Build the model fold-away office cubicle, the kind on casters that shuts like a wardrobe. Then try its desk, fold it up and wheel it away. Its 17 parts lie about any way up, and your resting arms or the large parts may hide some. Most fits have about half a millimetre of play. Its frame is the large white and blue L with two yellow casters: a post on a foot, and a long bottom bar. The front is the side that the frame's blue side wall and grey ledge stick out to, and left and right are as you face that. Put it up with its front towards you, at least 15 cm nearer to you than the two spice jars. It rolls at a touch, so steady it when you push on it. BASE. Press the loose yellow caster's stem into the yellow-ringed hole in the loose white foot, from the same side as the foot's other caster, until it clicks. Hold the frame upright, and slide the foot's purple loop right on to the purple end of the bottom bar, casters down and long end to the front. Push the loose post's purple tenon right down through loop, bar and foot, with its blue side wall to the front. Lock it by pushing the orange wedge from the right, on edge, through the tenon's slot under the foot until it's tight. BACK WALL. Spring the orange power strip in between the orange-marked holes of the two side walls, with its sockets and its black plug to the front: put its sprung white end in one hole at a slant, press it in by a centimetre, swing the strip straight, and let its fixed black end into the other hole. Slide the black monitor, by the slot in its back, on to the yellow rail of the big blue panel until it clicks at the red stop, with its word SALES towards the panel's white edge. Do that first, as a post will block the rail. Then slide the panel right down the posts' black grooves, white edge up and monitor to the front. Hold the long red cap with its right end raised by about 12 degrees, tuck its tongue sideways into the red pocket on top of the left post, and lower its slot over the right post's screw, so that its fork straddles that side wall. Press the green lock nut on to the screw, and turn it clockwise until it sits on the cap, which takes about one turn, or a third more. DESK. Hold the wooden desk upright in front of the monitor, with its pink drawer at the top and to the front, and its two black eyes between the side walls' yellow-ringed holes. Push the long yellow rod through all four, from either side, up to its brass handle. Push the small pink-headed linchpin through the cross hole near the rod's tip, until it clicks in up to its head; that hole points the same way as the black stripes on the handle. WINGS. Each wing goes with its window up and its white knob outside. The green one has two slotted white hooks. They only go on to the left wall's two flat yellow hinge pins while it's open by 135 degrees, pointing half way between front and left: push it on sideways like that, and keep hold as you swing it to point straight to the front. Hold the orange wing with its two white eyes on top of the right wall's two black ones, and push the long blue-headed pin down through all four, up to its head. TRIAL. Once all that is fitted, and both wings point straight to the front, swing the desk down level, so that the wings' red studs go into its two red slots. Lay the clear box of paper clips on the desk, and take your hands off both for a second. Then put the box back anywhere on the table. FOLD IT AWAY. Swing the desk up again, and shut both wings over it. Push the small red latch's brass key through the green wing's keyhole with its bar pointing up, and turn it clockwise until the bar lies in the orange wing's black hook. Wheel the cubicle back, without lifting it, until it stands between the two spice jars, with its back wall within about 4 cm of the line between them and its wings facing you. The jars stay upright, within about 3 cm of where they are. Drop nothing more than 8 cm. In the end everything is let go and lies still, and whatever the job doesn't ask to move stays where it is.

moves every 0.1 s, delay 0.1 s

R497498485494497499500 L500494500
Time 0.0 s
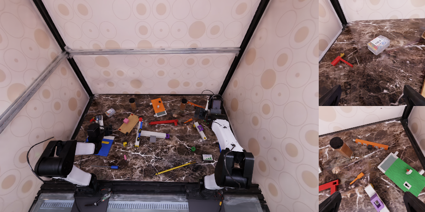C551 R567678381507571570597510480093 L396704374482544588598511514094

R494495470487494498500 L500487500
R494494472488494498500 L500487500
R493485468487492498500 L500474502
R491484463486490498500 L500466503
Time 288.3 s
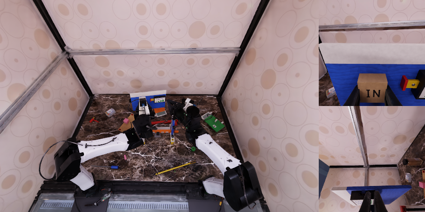C551 R508641375445501583497600498004 L473639369482497598598504519036

R496485503504501502500
R495485503504500502500
R496485503504501502500
R496487502504500502500
R498492501
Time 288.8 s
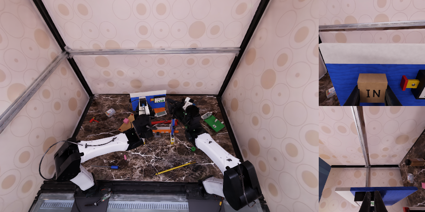C551 R507639375445498584496600500004 L473639369482497598598504519036

R499497501
hold
hold
R497500499 L502500501
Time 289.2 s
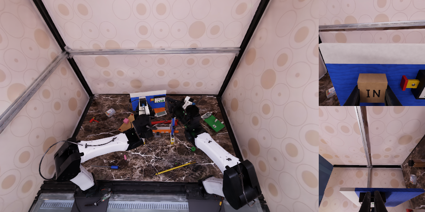C551 R506638376445496584495600502004 L473639369482497598598504519036

R495500498499499499500 L503500501
R491500497 L504501501500502500490
R489501497499498499500 L505501501
R487505496 L506501501
R486507496498498499500 L508501500500503501490
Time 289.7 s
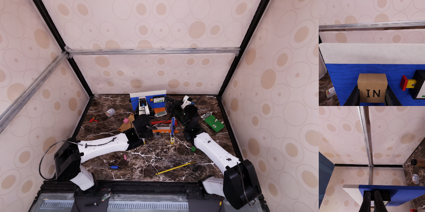C551 R504636375446495584495600503004 L472639369481497598598503519036

R484506494498496499500 L511502500500505501490
R482506493498494499500 L513502500500506501490
R481506490498492498500 L516503500500508502490
R479506488498490498500 L519503500500509502490
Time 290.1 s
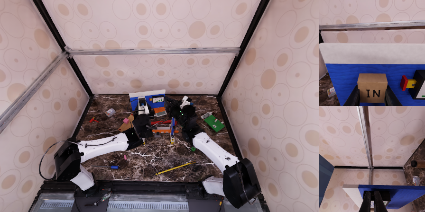C551 R502636375447495585494600503004 L472639369480497598598503520036

R480506488499489498500 L522504499499510502490
R484506490499490498500 L523505499499510503490
R483506489499490498500 L524505499499511503490
R482506489499489498500 L525505499499511503490
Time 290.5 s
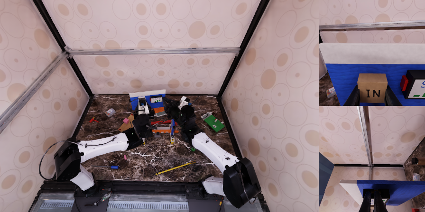C551 R501636374445495584494600502004 L472639369481497598598503519036

R482506489499489498500 L525505499499511503490
R482506489499489498500 L525505499499511503490
R482506489499489498500 L525505499499511503490
R482506489499489498500 L525505499499511503490
R490506493499492498500 L518504499499508502490
R496506496498495498500 L513502500500506502490
R500506498498497498500 L509501500500504501490
R502506500498498498500 L507501500500503501490
R505506500 L506500500
R507506501498499498500 L505500500500502501490
R510506502 L503500500500501500490
R512506503498502499500 L502500500
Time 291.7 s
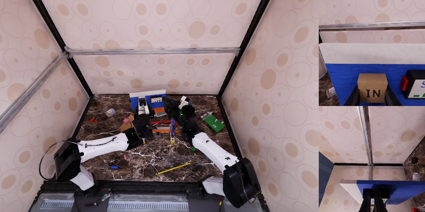C551 R501636374444495583494600502004 L472639369481497598598503519036

R514506504498502499500 L501500500500500500490
R514506504498503499500 L500499500
R514507504498503499500
R513506503498504499500
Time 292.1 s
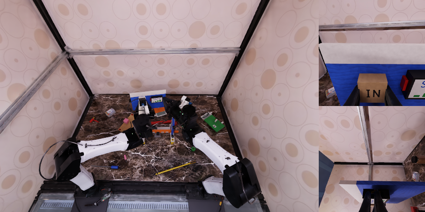C551 R501636374443495582495600502004 L472639369482497598598503518036

R512506503498504499500
R512506503498504499500
R512506503498504499500
R511506503498504499500
R508505501499503499500 L498499500
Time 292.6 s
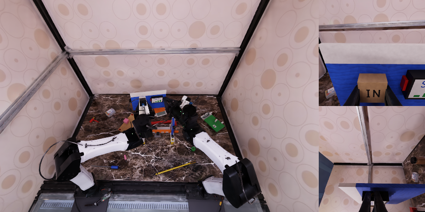C551 R503637375444496583495600501004 L473639369482497598598503518036

R506504500 L498499500
R503503500 L498499500
R502501501 L498499500
L498500500
